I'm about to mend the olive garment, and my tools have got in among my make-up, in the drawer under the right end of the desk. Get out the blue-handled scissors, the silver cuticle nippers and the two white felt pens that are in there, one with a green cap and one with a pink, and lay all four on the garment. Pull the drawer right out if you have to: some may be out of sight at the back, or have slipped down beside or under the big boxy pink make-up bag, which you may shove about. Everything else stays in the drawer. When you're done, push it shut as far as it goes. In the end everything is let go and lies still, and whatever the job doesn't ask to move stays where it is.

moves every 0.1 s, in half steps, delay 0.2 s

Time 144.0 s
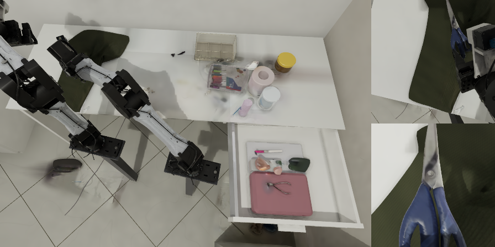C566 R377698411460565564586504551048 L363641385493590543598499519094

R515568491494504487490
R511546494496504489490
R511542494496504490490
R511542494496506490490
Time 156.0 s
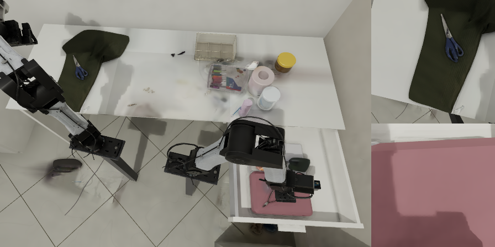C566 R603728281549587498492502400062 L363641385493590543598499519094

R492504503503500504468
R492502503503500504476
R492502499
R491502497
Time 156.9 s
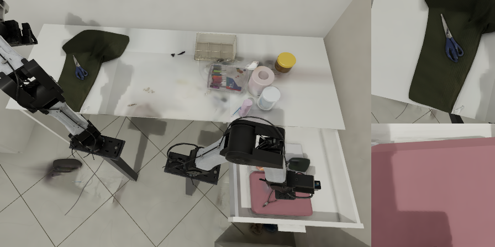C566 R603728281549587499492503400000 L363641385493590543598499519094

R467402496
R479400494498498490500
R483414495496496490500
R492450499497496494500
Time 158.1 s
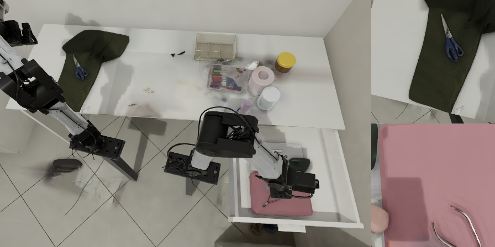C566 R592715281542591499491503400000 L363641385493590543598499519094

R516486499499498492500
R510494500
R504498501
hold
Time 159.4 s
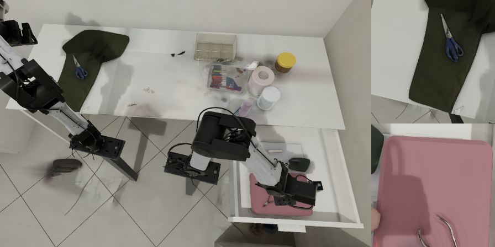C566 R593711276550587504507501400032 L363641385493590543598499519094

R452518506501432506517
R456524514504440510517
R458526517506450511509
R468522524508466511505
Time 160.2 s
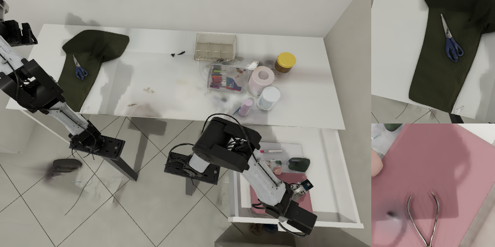C566 R587710271546587521549495413069 L363641385493590543598499519094

R483518519512498510500
R485516517510498508500
R488510510507500507500
R493504505
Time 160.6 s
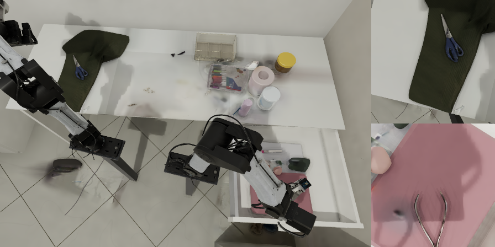C566 R586711272543587524551499414069 L363641385493590543598499519094

R496502503
hold
hold
hold
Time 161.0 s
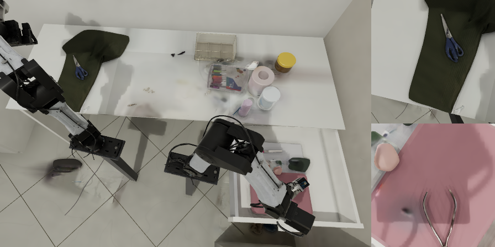C566 R584712274541587527552502414069 L363641385493590543598499519094

R506508501498500500500
R511516502498498500500
R523538506498496498500
R537554512498494498500
R541554513497494496500
R538546510495496495500
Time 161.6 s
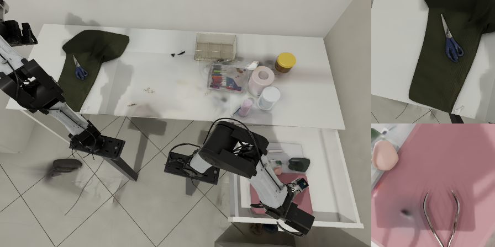C566 R585716274539588528553504415069 L363641385493590543598499519094

R535528500495498493500
R530520499495498493500
R522516498495500495500
R518514497495500495500
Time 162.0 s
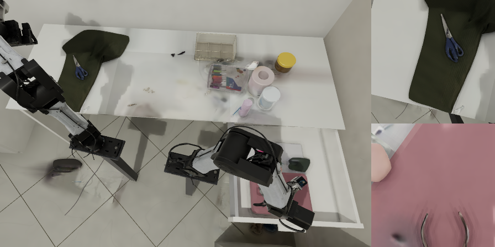C566 R589724277538588530555505417069 L363641385493590543598499519094

R515512495495500495500
R511514496495500497500
R508514499
R506514499
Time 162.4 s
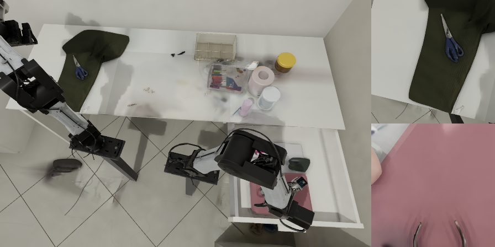C566 R590726277539587530556504417069 L363641385493590543598499519094

R506516499
R504518501
R502514502
R500510502
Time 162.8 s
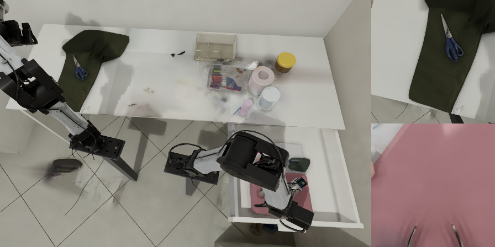C566 R591728276539587529556503417069 L363641385493590543598499519094

R500510502
R498510502
R497510505
R497510505
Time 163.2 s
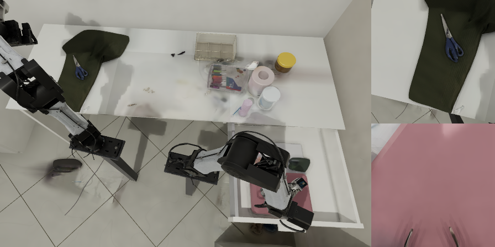C566 R592728276540587529556502417069 L363641385493590543598499519094

R496510503
R492508503
R492508501
R492508501
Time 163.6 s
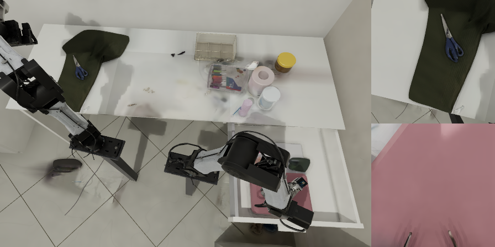C566 R592728276541587529556501417069 L363641385493590543598499519094

R492506501
R492506501499502504460
R492506501499500504460
R492508499499500504460
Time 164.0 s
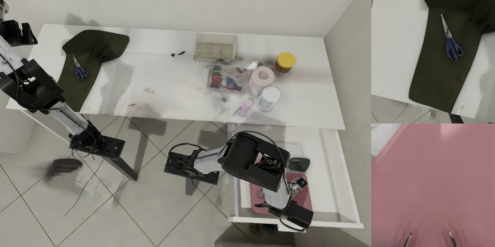C566 R592728276541586529556501417061 L363641385493590543598499519094

R491508497499502504460
R491506497499502504460
R491506497499500504460
R485484494
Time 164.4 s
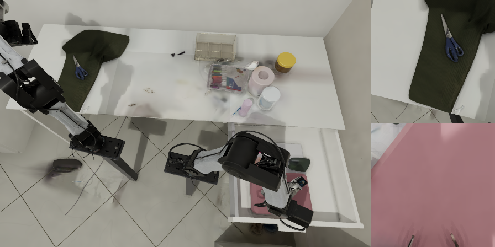C566 R593728277541586529556501417043 L363641385493590543598499519094

R478460492
R472428489
R467398485
R481390485499500494490
R493396485498498490490
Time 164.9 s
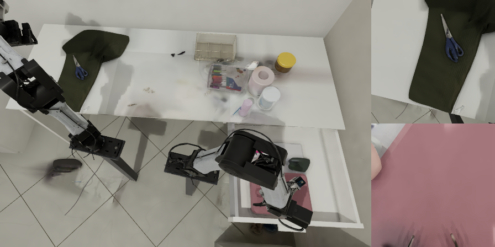C566 R588726277537588529555504417043 L363641385493590543598499519094

R503424491498496490490
R507448495501496492490
R513458496500496490490
R519458493498498486490
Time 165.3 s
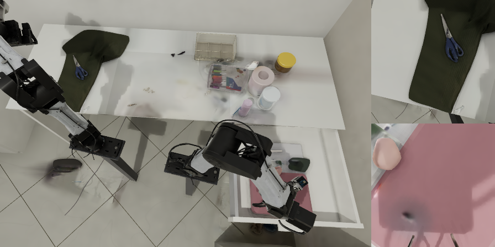C566 R585717275536589529555505417043 L363641385493590543598499519094

R523458490497498484490
R524458488497498484490
R523460490498498486490
R519470495498498488490
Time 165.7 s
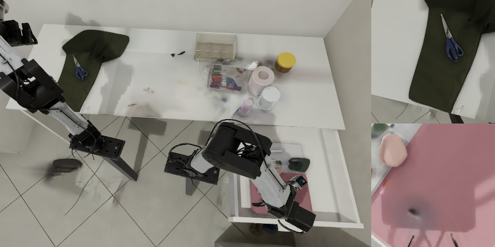C566 R584716276535589529555506417043 L363641385493590543598499519094

R509484505501498494490
R501496508
R501502504
R500502502
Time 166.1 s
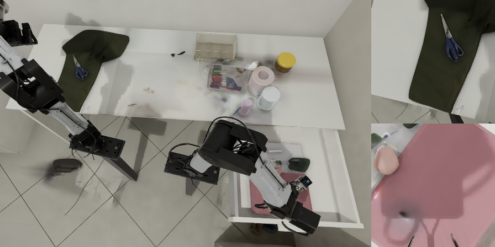C566 R587711274539588527556501417043 L363641385493590543598499519094

hold
hold
hold
R497474505
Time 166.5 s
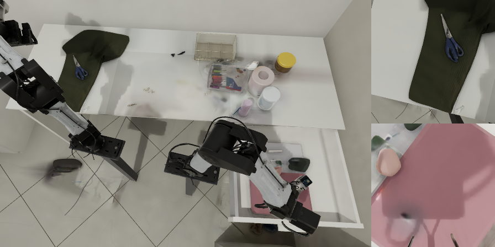C566 R587711274540587528556501417043 L363641385493590543598499519094

R497444509500498500490
R490404538500490500490
R485376566500484498490
R469386613502472502490
R453410642503466508490
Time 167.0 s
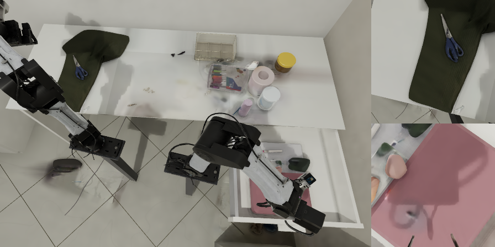C566 R587702276541587528558500418043 L363641385493590543598499519094

R442444660506464511490
R440462660504464513490
R444470656502466512490
R445478654500468510490
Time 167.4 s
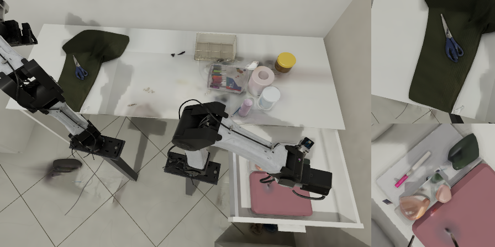C566 R583686299536586536574497433043 L363641385493590543598499519094

R446482647498470511490
R449482643495472507490
R448480637494474503490
R450476634496476499490
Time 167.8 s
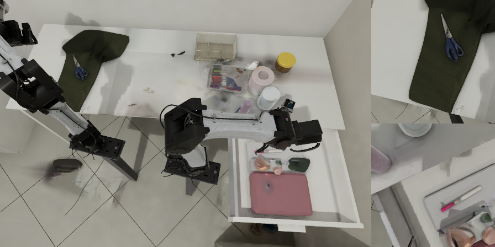C566 R573681327522586546590501456043 L363641385493590543598499519094

R441478630499476496490
R439480630501476494490
R430486626503478493490
R426490624507478491490
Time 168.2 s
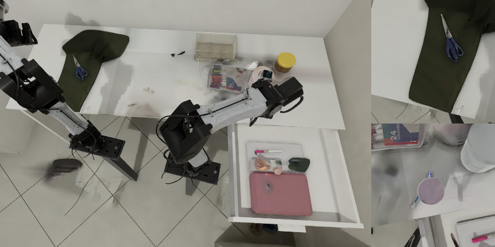C566 R560678351508587549597504478043 L363641385493590543598499519094

R417500618509480492490
R410508615509482492490
R399516607511484494490
R391528598511486494490
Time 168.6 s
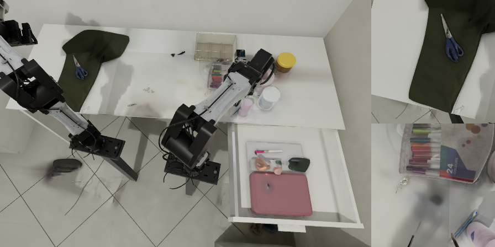C566 R541676370498585553600503499043 L363641385493590543598499519094

R385534587513488496490
R382534583515492495490
R377534578520494497490
R375534576522494496490
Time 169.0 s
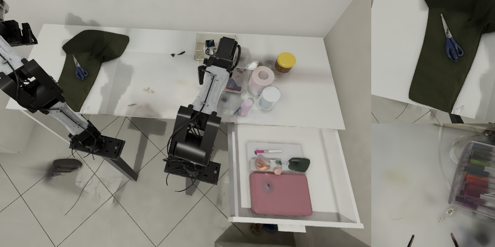C566 R518680383487583555598503517043 L363641385493590543598499519094

R372532573522496498490
R369526573524496500490
R364522570524496500490
R361520566525496502490
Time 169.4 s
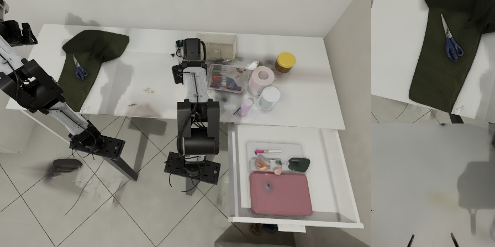C566 R493686391479580556595503531043 L363641385493590543598499519094

R358516561525494502490
R354508562525494504490
R348494563527492505490
R342486562528490507490
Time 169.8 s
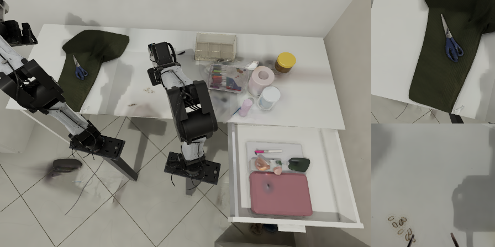C566 R468694394471579555590503543043 L363641385493590543598499519094

R338486552524490508490
R337490544521488506490
R337492534519488507490
R336494526517486505490
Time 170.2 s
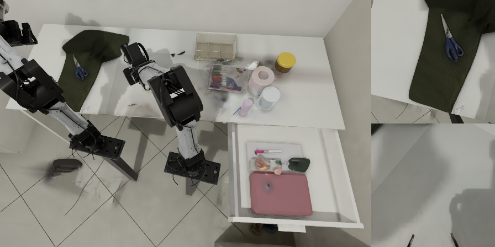C566 R441696398462575554583502555043 L363641385493590543598499519094

R336496516513486504490
R335496510511484504490
R340502501508484501490
R343512495506484499490
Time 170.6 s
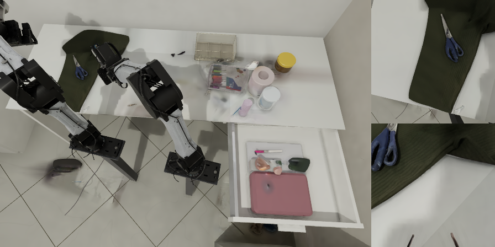C566 R412696399452571551574502567043 L363641385493590543598499519094

R342518491504482497490
R342524489501480496490
R358540488501482494490
R374558485501482492490
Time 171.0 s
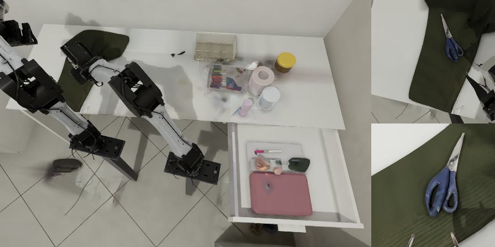C566 R384695397444569546564502576043 L363641385493590543598499519094

R423580487500490490490
R460594491498494490490
R493576495498500490490
R497542507
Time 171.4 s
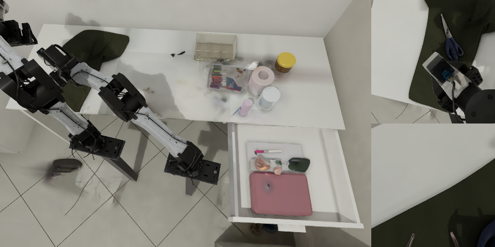C566 R364700395439569540556501583043 L363641385493590543598499519094

R494518511506504499490
R492512512506504501490
R492512512506504501490
R494512511506504501490
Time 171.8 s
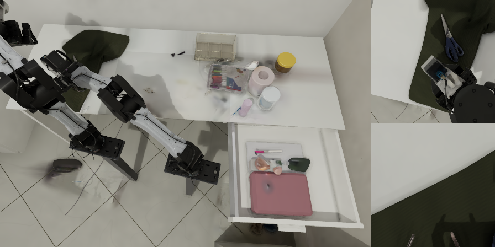C566 R364706394441572537555502583043 L363641385493590543598499519094

R494514511506504501490
R493508509506502501490
R493500507507502503490
R495492505
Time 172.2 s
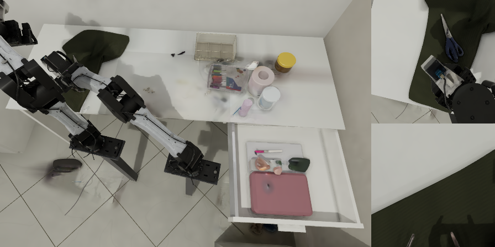C566 R364708394442572538555501583043 L363641385493590543598499519094

R494490503
R498494500
hold
R503500495
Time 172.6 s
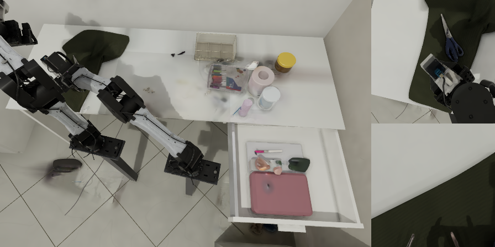C566 R363707395441570540556500583043 L363641385493590543598499519094

R504500497
R504500497
R502496498
R502496498
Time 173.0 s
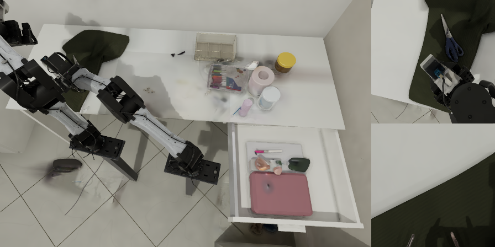C566 R363708395441570540556499583043 L363641385493590543598499519094

R502496498
R502494500
R500490500
R500488500
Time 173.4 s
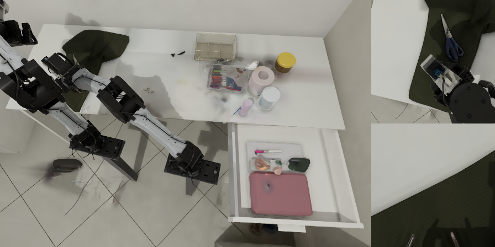C566 R363709395442571540556499583043 L363641385493590543598499519094

R500488500
R500490500
R500490500
R500490500500500500514
R498488500500500500512
R498488500500500502511
R498488500
R498488500
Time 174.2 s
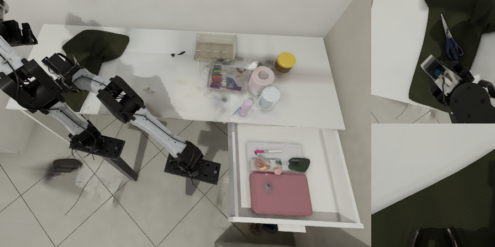C566 R364709395442571540556499583053 L363641385493590543598499519094

R498492500
R515472493
R532452488498502500500
R580442492500510500500
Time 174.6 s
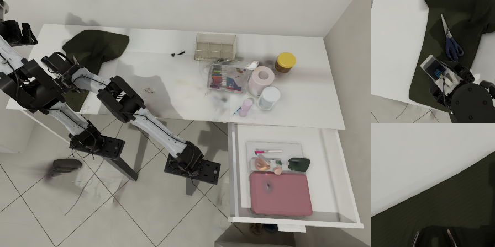C566 R364708395441570540556499583053 L363641385493590543598499519094

R616440504500518502500
R648466521503526504500
R660484548505534505500
R666502557505538505500
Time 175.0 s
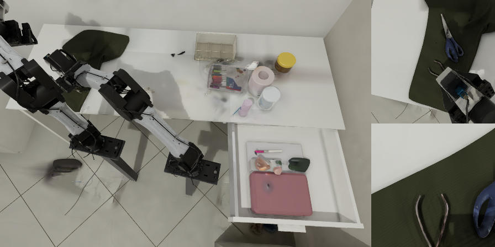C566 R376698390444572540558500582053 L363641385493590543598499519094

R663510553505536505500
R660506544505536505500
R659500542505536507500
R659494538505538507500
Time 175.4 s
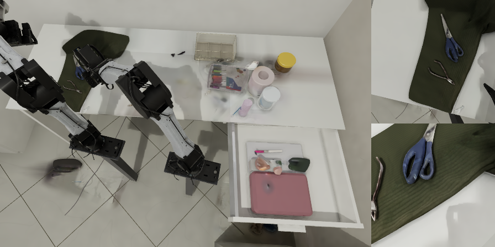C566 R405696396452572550571499570053 L363641385493590543598499519094

R662494531505538505500
R664496523502542502500
R669498516500544500500
R670500507500548500500
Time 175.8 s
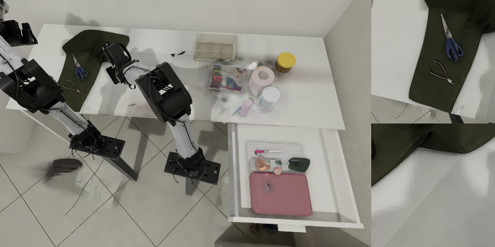C566 R431693400460570559583499556053 L363641385493590543598499519094

R672502499498550500500
R673504491496554499500
R674504484493556497500
R676506472489558498500
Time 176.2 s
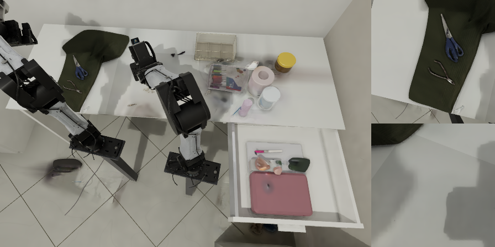C566 R458688401475568568594500535053 L363641385493590543598499519094

R678510463485560496500
R679514453481562497500
R676516447479564497500
R672518438477566498500
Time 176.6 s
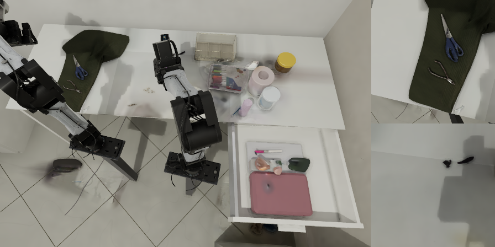C566 R485681399495567574600501507053 L363641385493590543598499519094

R671520432478568500500
R670518426476568502500
R668514425478570502500
R663510421480570503500
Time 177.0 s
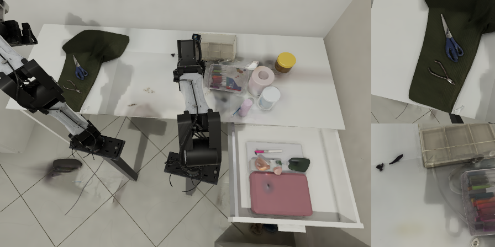C566 R512677392518569570596501473053 L363641385493590543598499519094

R659504422482572503500
R656504416485574505500
R655508410487576504500
R647520402487578506496
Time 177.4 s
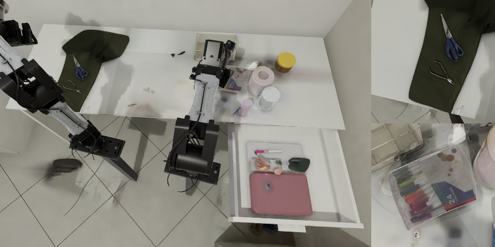C566 R539675381540573555580501440053 L363641385493590543598499519094

R642532394485578507500
R632546384485580507494
R625556377485582507500
R609570368485582507493
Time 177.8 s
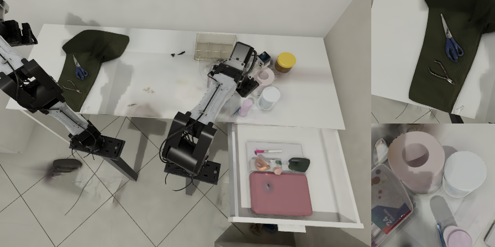C566 R563674366557575534550501414050 L363641385493590543598499519094

R598582361487582504495
R584606364487576504494
R575626367487572504500
R562650390489562504495
